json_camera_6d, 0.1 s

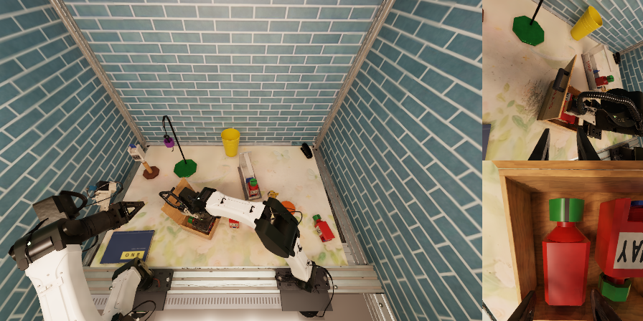R -157 271 724, -17 59 79, 32 -72 61, 56. L -349 155 560, 41 -17 90, 82 -37 -45, 26. Camera 801, 1 -64 -77
{"right": {"position": [-0.157, 0.271, 0.724], "rotation": [-0.932, -0.358, 0.062, 0.319, -0.725, 0.611], "gripper": 0.056}, "left": {"position": [-0.349, 0.155, 0.560], "rotation": [-0.404, -0.915, 0.012, 0.817, -0.366, -0.446], "gripper": 0.026}}

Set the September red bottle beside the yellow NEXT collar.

{"right": {"position": [-0.163, 0.279, 0.740], "rotation": [-0.923, -0.381, 0.056, 0.335, -0.723, 0.604], "gripper": 0.055}, "left": {"position": [-0.349, 0.155, 0.560], "rotation": [-0.403, -0.915, 0.012, 0.817, -0.365, -0.446], "gripper": 0.026}}
